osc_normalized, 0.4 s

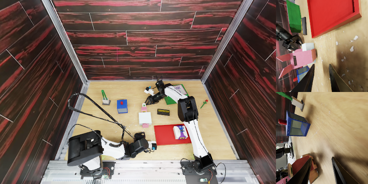R 450 -11 33, -15 75 -64, 52 -49 -70, 52. L 189 24 33, 73 -37 -57, -59 9 -80, 38. Camera -123 50 883, 64 1 -77, 0 -100 -1

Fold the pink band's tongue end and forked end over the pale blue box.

[-0.053, -0.011, -0.051, -0.009, 0.021, -0.014, 0.12, 0.075, -0.022, 0.022, -0.041, -0.009, 0.031, 0.17]
